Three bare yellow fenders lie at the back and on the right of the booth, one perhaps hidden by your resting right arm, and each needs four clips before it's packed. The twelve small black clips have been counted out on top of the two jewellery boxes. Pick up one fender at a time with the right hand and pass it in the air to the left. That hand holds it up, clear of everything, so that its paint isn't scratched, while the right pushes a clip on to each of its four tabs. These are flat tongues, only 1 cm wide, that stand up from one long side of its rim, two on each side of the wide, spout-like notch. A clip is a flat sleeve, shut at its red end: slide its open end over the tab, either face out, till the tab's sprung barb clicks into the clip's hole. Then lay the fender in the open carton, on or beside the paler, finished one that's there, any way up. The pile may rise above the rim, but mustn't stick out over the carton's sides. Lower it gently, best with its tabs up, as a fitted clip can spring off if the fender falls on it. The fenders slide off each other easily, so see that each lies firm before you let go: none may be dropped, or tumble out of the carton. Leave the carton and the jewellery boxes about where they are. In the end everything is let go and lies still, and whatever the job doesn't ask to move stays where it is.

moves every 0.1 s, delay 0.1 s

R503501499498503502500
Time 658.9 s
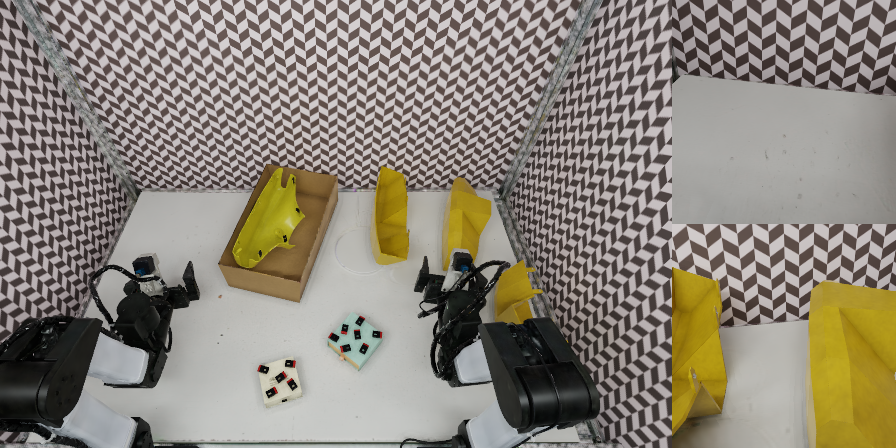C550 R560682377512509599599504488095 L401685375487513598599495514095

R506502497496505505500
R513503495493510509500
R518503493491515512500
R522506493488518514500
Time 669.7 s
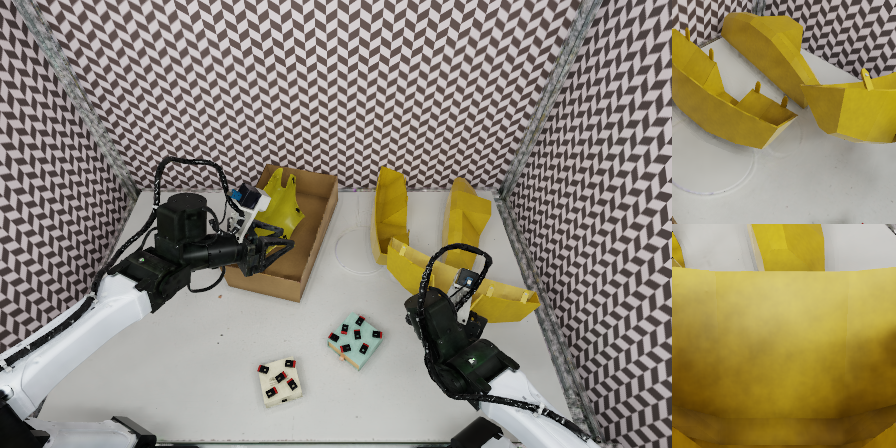C550 R553676346528553580593506464080 L477642362585533542550477416044

R485469508517491494490 L530481484496518499500
R483468508518489494490 L517488487497512500500
R480465508520487493490 L506495490498507500500
R475464506521484492490 L503496492499505500500
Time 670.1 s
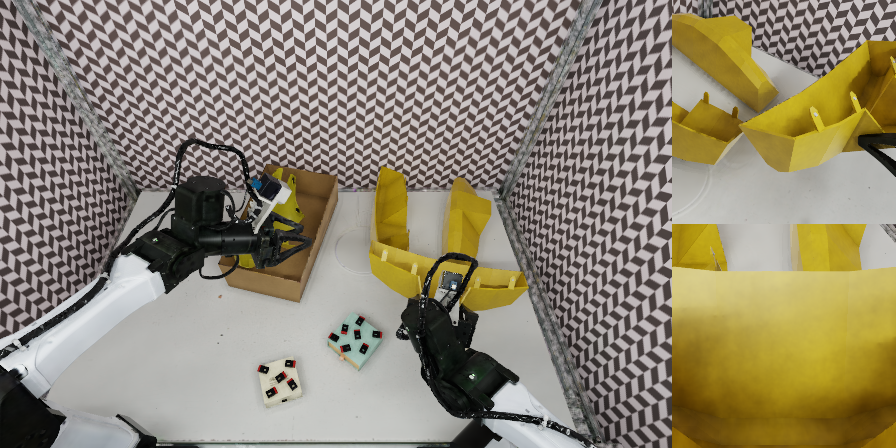C550 R547674347519543588598499480080 L484639360589534530540474412044

R472460506522483492490 L503494494500504500500
R471457506522483493490 L503493495501504499500
R470455506522482494490 L503493496501504499500
R469454505522481494490 L503493497502503499500
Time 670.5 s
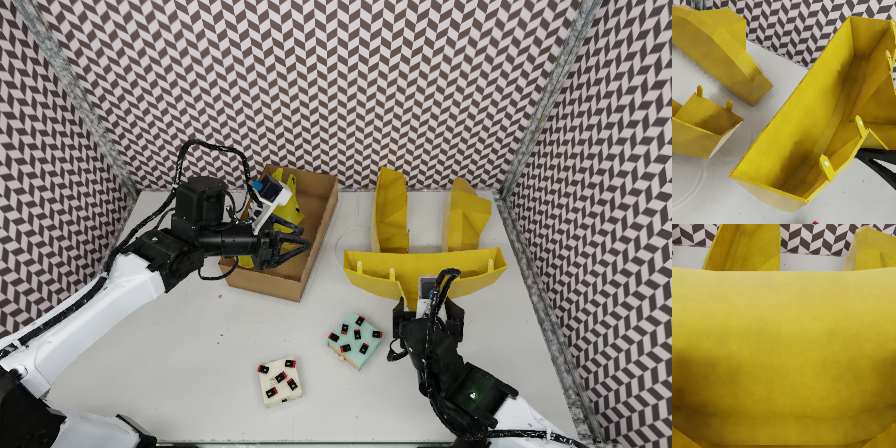C550 R539670347504530595599487500080 L484638359590535528538474411044

R466455504521479495490 L502496498
R463454502521478495490 L501498498
R461453501521477496490
R461452500521476496490
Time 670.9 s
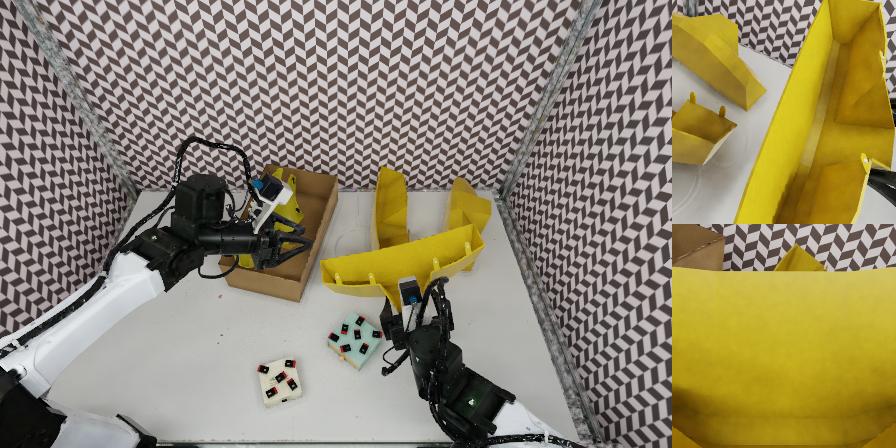C550 R530665348488519597595474517080 L485637358590534527536474410044

R461452500521476496490
R463454499520477496490
R467456498519479498490
R473457498517483500490
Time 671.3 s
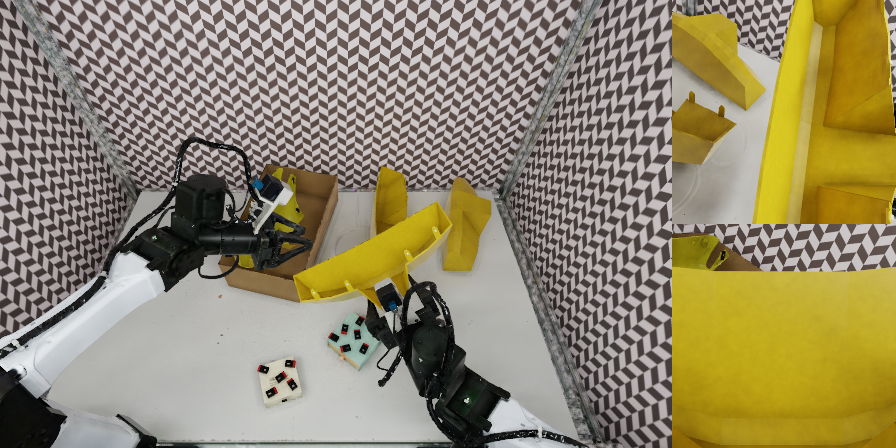C550 R520661349469513594585460534080 L485637358590534527536474410044

R479458497516487503490
R482457497515489505490
R485457498514490506490
R486456498513491507490
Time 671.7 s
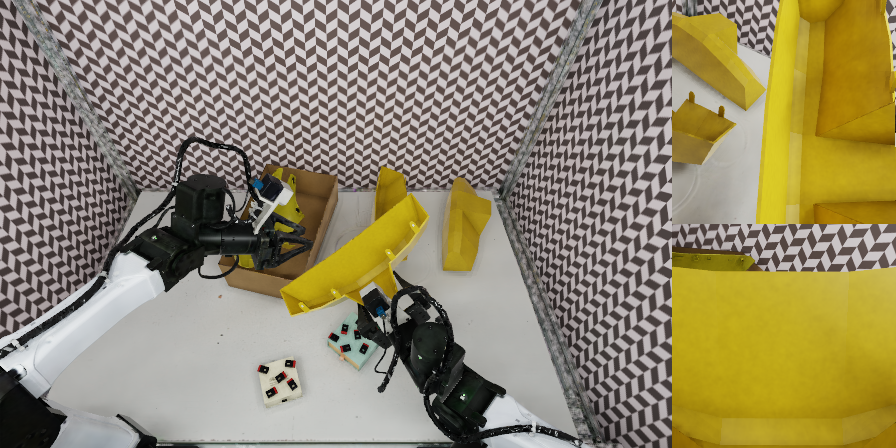C550 R515660348459511591578453541080 L485637358590534527536474410044

R486456499513491507490
R486454499514491508490
R486451499514492508490
R489450499514493509490
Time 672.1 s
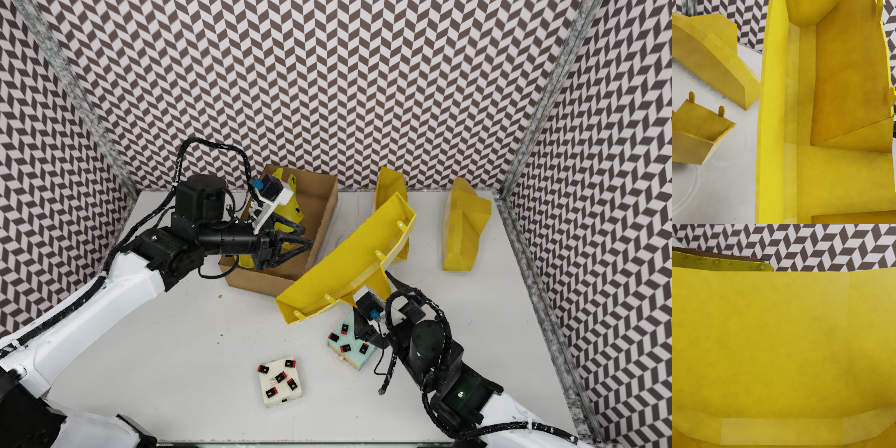C550 R512661348454512588573449546080 L485637358590534527536474410044

R491450499513495510490
R494451499512496511490
R496452500512497512490
R496452500512498512490
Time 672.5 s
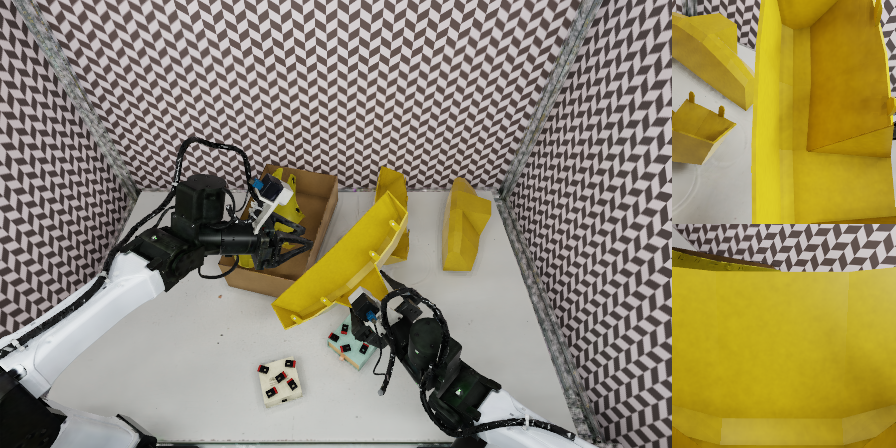C550 R511660348451512586571447547080 L485637358590534527536474410044

R497453500511498512490
R497457500510499511490
R498468499508499509490
R500482499505499506490
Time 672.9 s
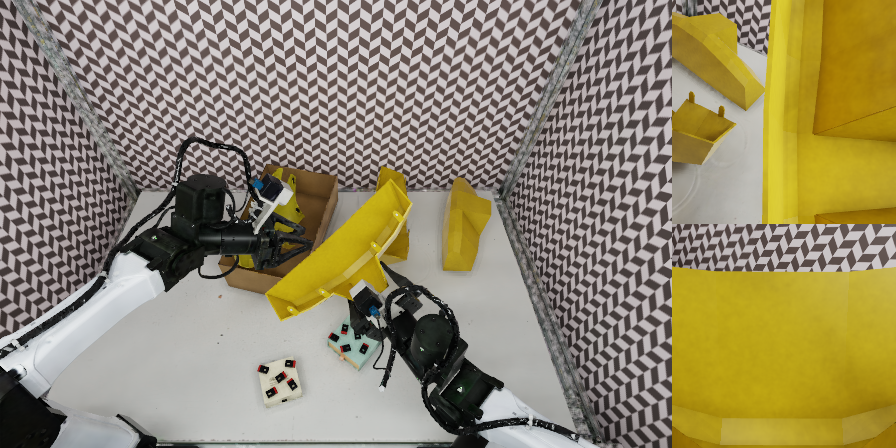C550 R510650348450501586574449544080 L485637358590534527536474410044

R500494499502500503490
hold
R500503500
R501505501
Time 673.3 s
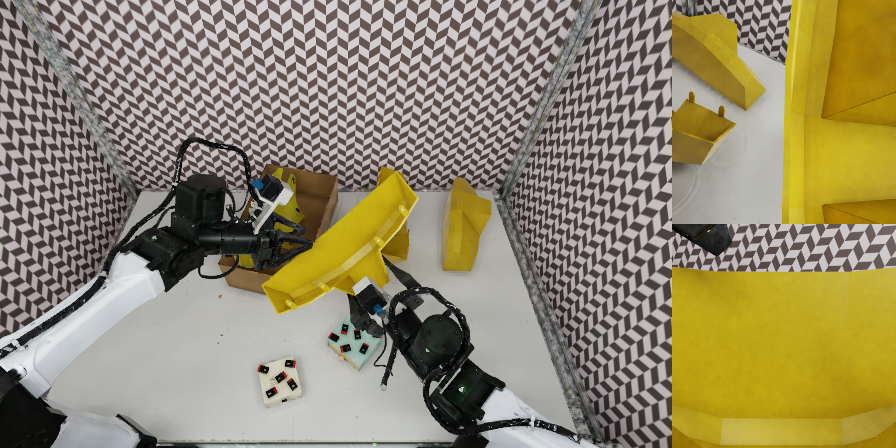C550 R510647348449497586575450543080 L485637358590534527536474410044

R501505501
R501505501
R501505500
R500505500
R500505500
R501505500
R500505500
R500504500
R500504500
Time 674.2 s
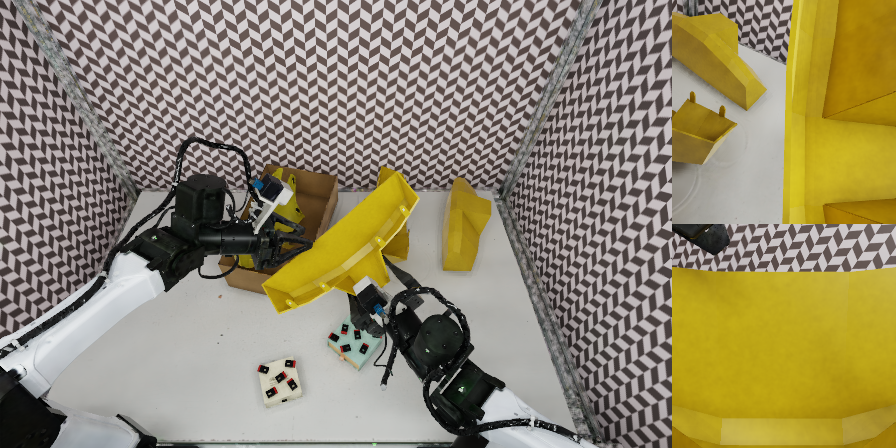C550 R510648348450497586576451543080 L485637358590534527536474410044

R500503500
R500503500
hold
hold
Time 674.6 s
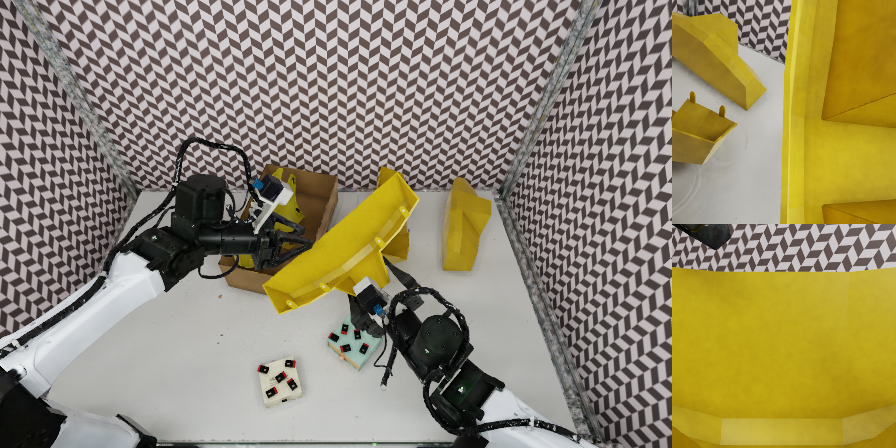C550 R510648348450498586576451543080 L485637358590534527536474410044

hold
L509503503
L516505505
L520508507500501499500
L519512511
L513514511
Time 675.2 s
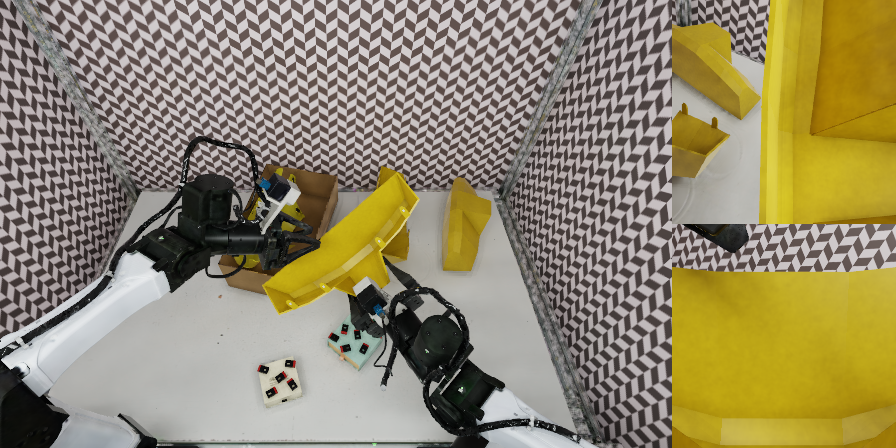C550 R510648348450498586576451543080 L489637358591532526535476409044

L511512510
L510508508
L511509508
L512511508
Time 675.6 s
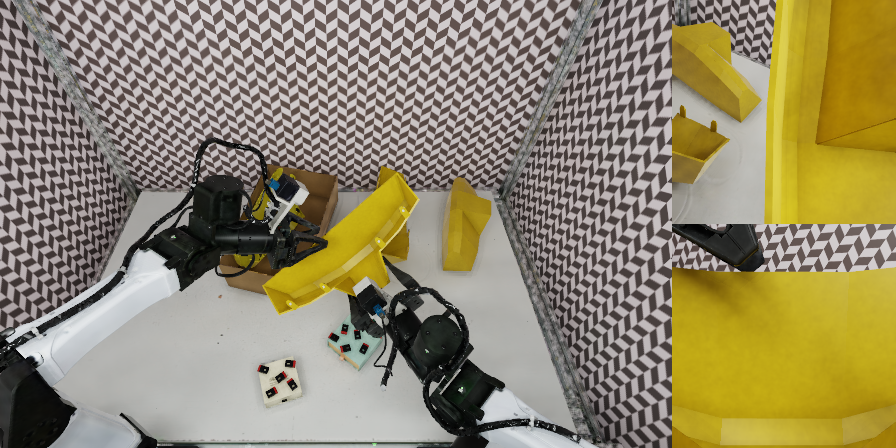C550 R510648348450498586576451543080 L492638359591532526535476409044

L512512508
L511512509
L508511508
L506510507
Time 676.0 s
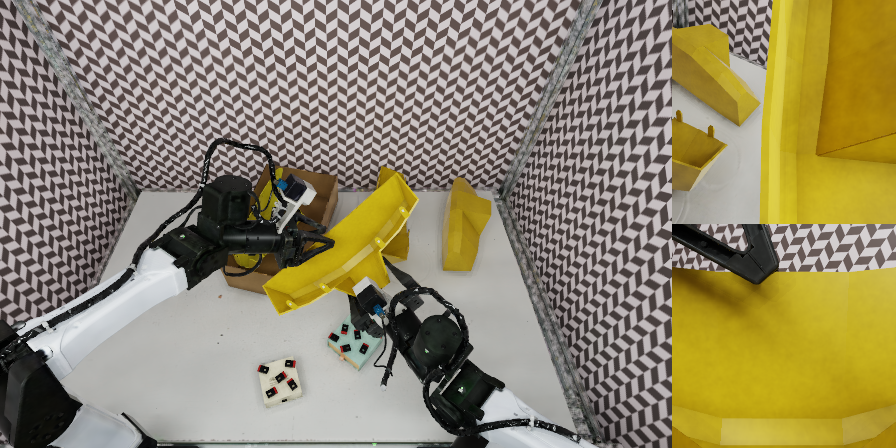C550 R510649348450498586576451543080 L494639360591532526535475410044

L504509506
L504509505
L503510505
L503511505
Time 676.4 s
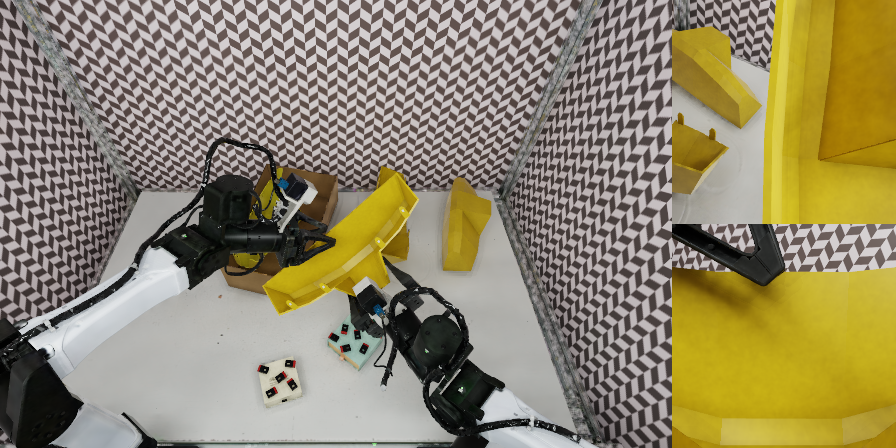C550 R510649348450498586576451543080 L495639361591532527535476410044

L503510504
L502506502
L500502501
hold
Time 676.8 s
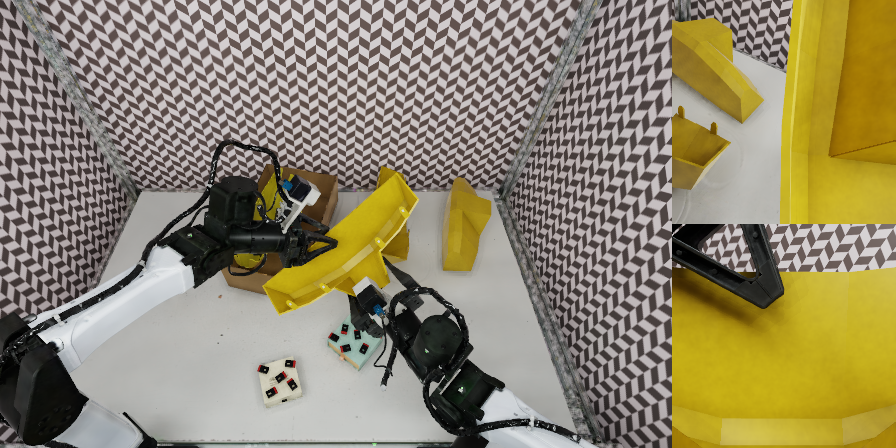C550 R510649348450498586576451543080 L495641362591533526536474410044

hold
L500500499500500499460
L500500499500500500460
L500501499500500500477
